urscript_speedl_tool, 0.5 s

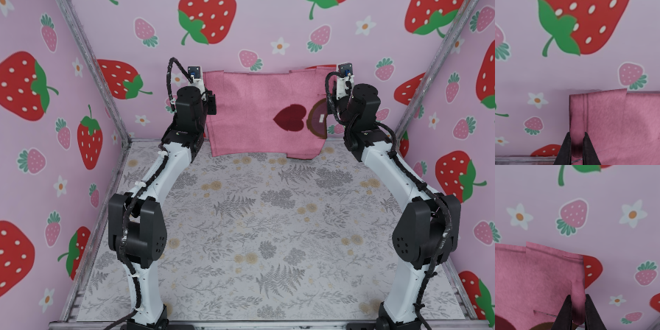R 269 513 729, -4 1 100, 97 -22 5, 12. L -139 528 732, 1 4 100, 100 1 -1, 11. Camera 909, 0 77 63, 100 0 0

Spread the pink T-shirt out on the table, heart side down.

speedl(in_tool([0.002, 0.000, 0.000, 0.00, 0.01, 0.01]), a=5) # right
rq_move(255) # right
speedl(in_tool([0.001, -0.001, 0.002, 0.00, 0.02, 0.00]), a=5) # left
rq_move(255) # left
